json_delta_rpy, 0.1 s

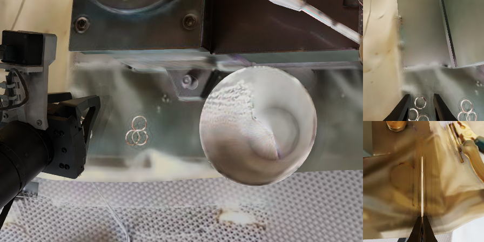R 218 -372 13, 55 -6 -83, -12 -99 0, 2. L 277 223 28, 59 -8 -80, -15 -99 -1, 33. Camera 151 -200 722, 14 39 -91, 6 -92 -39

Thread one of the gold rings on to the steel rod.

{"right": {"position": {"x": 0.8, "y": 0.0, "z": 1.6}, "rotation": {"roll": -0.2, "pitch": -0.3, "yaw": 0.0}, "grip": 0.00}}
